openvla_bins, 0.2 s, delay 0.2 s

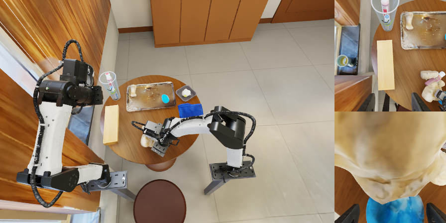R -26 181 921, -12 45 88, 50 -74 45, 79. L -291 -58 718, -3 -1 100, 100 -9 3, 43. Camera 900, -3 -53 -85

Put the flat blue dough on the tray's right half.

128 128 128 128 127 127 187 128 128 128 128 128 128 120
